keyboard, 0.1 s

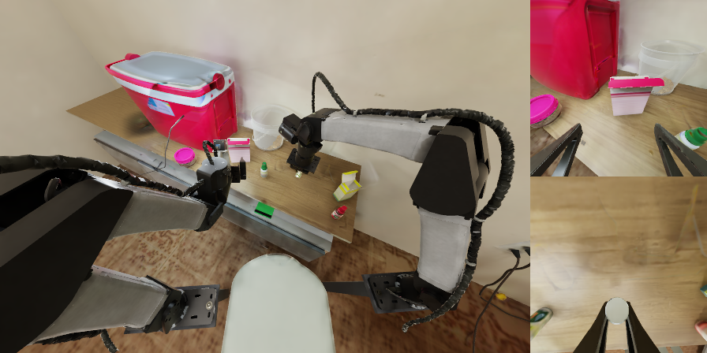R 150 460 359, 11 98 18, 88 -1 -47, 22. L -122 403 361, -1 27 96, 100 2 1, 93. Camera 511, 2 81 58, 100 -3 0

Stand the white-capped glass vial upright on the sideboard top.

R> r3 w3 i4 q2 l1 x7 L> x1
